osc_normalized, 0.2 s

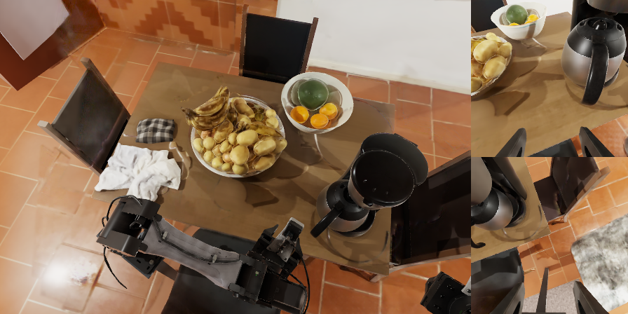R 278 -353 314, 48 1 -88, 0 -100 -1, 52. L 245 -55 159, 87 3 -49, 1 -100 -5, 56. Camera 21 -54 934, 38 26 -89, 57 -82 0

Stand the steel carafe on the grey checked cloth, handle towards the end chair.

[0.000, 0.000, 0.000, 0.000, 0.000, 0.000, -0.14, 0.005, -0.137, -0.051, 0.024, -0.032, 0.063, -0.22]
